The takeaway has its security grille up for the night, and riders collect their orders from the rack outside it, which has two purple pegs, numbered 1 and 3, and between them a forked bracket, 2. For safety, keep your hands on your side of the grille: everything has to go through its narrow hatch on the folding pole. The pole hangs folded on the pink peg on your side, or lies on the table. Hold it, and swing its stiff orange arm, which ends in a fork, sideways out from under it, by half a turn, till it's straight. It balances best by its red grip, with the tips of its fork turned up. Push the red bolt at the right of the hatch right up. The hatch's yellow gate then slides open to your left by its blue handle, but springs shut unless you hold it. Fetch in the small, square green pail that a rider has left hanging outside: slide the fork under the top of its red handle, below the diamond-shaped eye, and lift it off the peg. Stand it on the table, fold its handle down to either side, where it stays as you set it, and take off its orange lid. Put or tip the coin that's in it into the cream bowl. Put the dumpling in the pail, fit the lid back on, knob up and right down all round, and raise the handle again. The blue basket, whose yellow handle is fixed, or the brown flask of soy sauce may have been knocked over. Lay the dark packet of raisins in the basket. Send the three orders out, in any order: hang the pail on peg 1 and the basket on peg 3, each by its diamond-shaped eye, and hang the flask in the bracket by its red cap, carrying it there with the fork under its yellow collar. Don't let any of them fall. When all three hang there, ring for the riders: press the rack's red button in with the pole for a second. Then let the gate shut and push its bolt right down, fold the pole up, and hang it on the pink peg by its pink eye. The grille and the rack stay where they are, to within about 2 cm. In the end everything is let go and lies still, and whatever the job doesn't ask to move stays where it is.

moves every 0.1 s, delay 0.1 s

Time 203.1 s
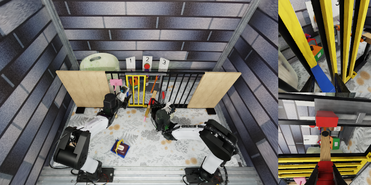C551 R519677379482507598507600494023 L480675390550521584582517446034

R491484503504496504490 L485498498502494502500
R491484503504496504490 L485498498502495502500
R491484503504496504490 L485498498502494502500
R491484503504496504490 L485498498502494502500
R492485502504497504490 L485498498502494502500
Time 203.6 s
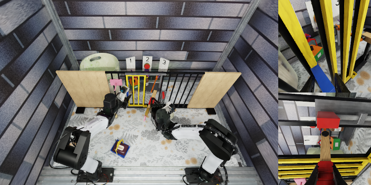C551 R518676380482507598506600494023 L480675390550521584582517446034

R494489502503498503490 L485498498502495502500
R497494501 L485498498502494502500
L485498498502495502500
L485498498502494502500
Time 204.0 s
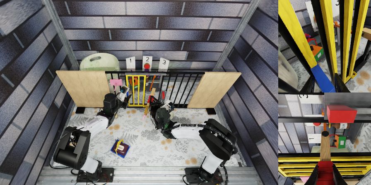C551 R517672381479503598502600497023 L480675390550521584582517446034

L485498498502494502500
L485498498502495502500
R503501501500503499490 L485498498502494502500
R505501502500506499490 L485498498501494502500
R506501501500508499490 L485498498502495502500
R507500499500509500490 L485498498502495502500
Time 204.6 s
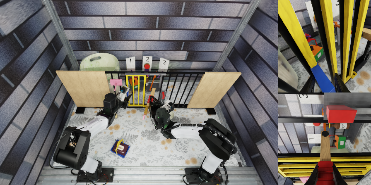C551 R517673381480503598503600497023 L480675390550521584582517446034

R508499498500509500490 L485498498502494502500
R506500495500509500490 L485498498502494502500
R503500495500506500490 L485498498502494502500
R504501496500506499490 L485498498502494502500
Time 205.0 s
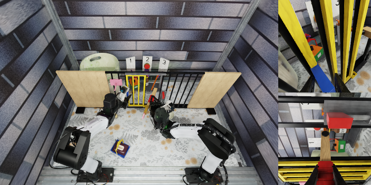C551 R518673381486503599503600497023 L480675390550521584582517446034

R506500498500505499490 L485498498502494502500
R506500498500505499490 L485498498502495502500
R506500498499505500490 L485498498502494502500
R506500498499505500490 L485498498502494502500
R506500499499505500490 L485498498502494502500
R507501500499505499490 L485498498502494502500
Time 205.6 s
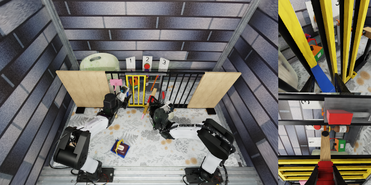C551 R517672380487503599503600498023 L480675390550521584582517446034

R508502500499504499490 L485498498502494502500
R508502500499504499490 L485498498502494502500
R508502500500504500490 L485498498502494502500
R507502500499504500490 L485498498502495502500
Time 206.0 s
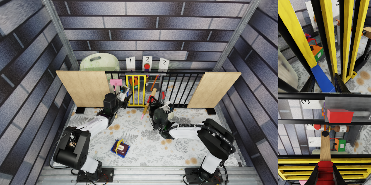C551 R517672380487503599503600498023 L480675390550521584582517446034

R507502500499503500490 L485498498502494502500
R506502501 L485498498502494502500
R505502501 L485498498502494502500
R505502501 L485498498502494502500
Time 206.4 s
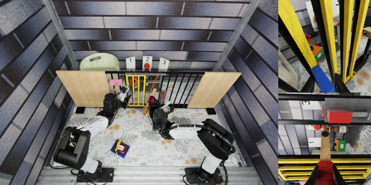C551 R517672380488503599503600497023 L480675390550521584582517446034

R504502502500504499490 L485498498502494502500
R504502503500506499490 L485498498502494502500
R503502504500508499490 L485498498502494502500
R502502505500509500490 L485498498502494502500
R503502506500510500490 L485498498502494502500
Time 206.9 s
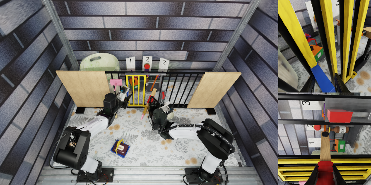C551 R517672380490503599503600497023 L480675390550521584582517446034

R504502506500511500490 L485498498502494502500
R506502505500510500490 L485498498502494502500
R508502505500509500490 L485498498502494502500
R510502504500507500490 L485498498502494502500
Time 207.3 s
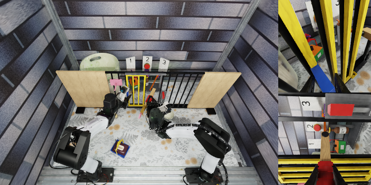C551 R515672381494503600503600497023 L480675390550521584582517446034

R510502504500507500490 L485498498502494502500
R510502504500507500490 L485498498502494502500
R510502504500507500490 L485498498502495502500
R510502503500506499490 L485498498502494502500
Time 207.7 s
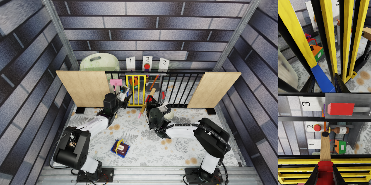C551 R515672381495503600502600497023 L480675390550521584582517446034

R510502503500506499490 L485498498502494502500
R509503502500505499490 L485498498502494502500
R508503502500504499490 L485498498502494502500
R507503502500504499490 L485498498502494502500
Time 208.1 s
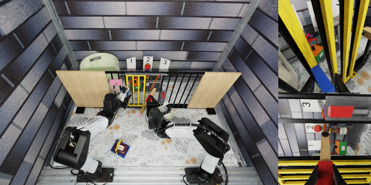C551 R516672381497503600502600497023 L480675390550521584582517446034

R507503502500504499490 L485498498502494502500
R507503502500503499490 L485498498502494502500
R506502502500503499490 L485498498502494502500
R506502502500503499490 L485498498502494502500
